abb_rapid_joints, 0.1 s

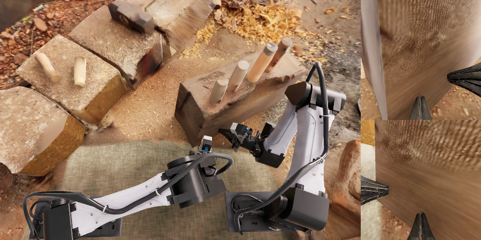R joints -21 176 46 76 -74 -56, 291 -186 45, 50 84 -21, 86 -50 7, 0. L joints -73 176 69 84 -57 -20, 257 -115 52, 95 -24 -20, -24 -97 0, 0. Camera 53 -4 784, 37 -2 -93, -3 -100 1
T_ROB_R: MoveAbsJ [-20.8,175.8,46.4,75.9,-74.0,-56.0], vmax, fine, tool0;
T_ROB_R: g_MoveTo 0.0;
T_ROB_L: MoveAbsJ [-73.4,176.4,69.1,84.1,-57.4,-19.7], vmax, fine, tool0;
T_ROB_L: g_MoveTo 0.0;

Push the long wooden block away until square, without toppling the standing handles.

T_ROB_R: MoveAbsJ [-19.1,175.8,48.0,76.4,-76.4,-55.2], vmax, fine, tool0;
T_ROB_L: MoveAbsJ [-70.6,176.5,69.6,84.2,-61.3,-20.5], vmax, fine, tool0;
